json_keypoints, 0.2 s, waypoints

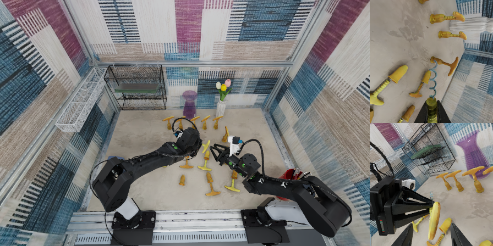R 286 -86 197, 72 69 -2, 57 -61 -55, 43. L 327 -18 174, 59 -51 -63, 46 -43 77, 10. Camera -113 60 883, 63 0 -78, -1 -100 -1
{"right": {"points": [199.2, -168.9, 198.5, 267.5, -66.4, 214.0, 303.8, -105.0, 179.3]}, "left": {"points": [256.1, 42.3, 249.8, 333.6, -24.9, 185.6, 319.7, -11.9, 162.3]}}

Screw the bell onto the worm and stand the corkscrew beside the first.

{"right": {"points": [199.3, -168.9, 197.3, 267.7, -66.3, 212.0, 303.9, -105.2, 177.2]}, "left": {"points": [258.3, 34.0, 265.2, 336.9, -35.3, 205.8, 328.5, -27.9, 189.3]}}
